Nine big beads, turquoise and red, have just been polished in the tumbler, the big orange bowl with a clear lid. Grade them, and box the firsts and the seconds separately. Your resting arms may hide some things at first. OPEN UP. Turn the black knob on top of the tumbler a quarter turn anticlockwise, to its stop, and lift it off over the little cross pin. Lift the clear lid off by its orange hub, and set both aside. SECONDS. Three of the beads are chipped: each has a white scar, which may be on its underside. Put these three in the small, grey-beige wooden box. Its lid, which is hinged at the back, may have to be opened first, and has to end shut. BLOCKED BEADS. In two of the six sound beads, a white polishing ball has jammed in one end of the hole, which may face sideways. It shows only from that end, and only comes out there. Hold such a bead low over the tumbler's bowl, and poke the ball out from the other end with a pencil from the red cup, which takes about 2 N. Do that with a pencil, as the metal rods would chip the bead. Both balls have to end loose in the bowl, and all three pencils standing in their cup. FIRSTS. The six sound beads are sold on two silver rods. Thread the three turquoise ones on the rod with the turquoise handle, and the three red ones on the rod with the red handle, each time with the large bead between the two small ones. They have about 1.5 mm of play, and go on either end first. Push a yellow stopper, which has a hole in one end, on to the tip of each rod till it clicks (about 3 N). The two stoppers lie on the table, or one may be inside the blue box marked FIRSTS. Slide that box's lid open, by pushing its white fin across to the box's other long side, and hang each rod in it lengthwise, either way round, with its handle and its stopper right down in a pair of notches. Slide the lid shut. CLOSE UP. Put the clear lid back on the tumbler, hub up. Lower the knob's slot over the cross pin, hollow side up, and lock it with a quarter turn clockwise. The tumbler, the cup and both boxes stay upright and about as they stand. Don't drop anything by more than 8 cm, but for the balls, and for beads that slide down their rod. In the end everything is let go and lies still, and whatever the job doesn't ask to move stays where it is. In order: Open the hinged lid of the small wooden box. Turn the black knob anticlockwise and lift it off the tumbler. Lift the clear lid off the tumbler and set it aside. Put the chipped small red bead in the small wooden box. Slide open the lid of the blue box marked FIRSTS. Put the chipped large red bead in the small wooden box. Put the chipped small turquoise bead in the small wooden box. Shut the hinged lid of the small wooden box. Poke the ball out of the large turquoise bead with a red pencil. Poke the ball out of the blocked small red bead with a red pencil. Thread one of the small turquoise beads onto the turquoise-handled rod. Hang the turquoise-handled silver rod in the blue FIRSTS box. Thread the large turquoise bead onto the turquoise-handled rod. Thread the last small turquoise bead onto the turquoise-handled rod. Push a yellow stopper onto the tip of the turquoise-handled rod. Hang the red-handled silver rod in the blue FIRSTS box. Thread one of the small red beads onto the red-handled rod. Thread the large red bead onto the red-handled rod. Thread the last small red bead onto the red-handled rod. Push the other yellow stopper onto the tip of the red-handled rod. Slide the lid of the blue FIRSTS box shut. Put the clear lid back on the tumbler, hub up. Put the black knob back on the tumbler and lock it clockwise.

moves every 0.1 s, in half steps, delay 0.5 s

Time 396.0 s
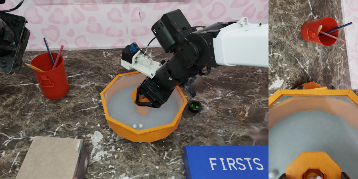C544 R506609357453584526549500587058 L440572349486578561519441579028

R499504497
R501504498
R501504498
R501504498
R499504497
R501504498
R501504498
R501504498
R501504498
R501504498
R505504496498502496520
R507506492496502495520
R509486489494502494515
R515466483492502493500
